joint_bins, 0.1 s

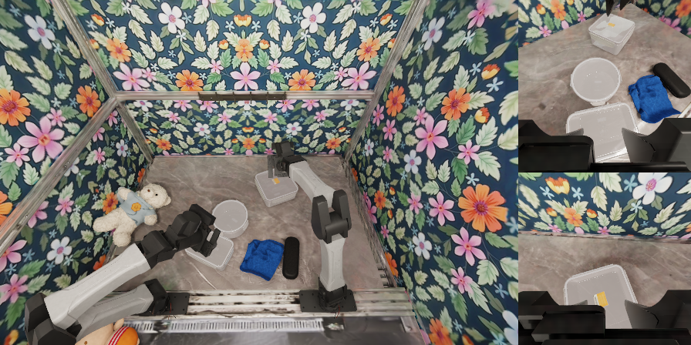R joints 17 119 102 -33 7 10, 503 -161 129, 64 7 -76, 9 -100 -2, 74. L joints -44 55 43 -37 -4 -6, 186 138 136, 53 -40 -75, -59 -81 1, 74. Camera -115 -54 906, 63 -1 -77, -1 -100 0

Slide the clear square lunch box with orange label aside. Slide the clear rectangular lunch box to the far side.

128 127 126 127 128 128 255 128 129 129 127 128 128 255
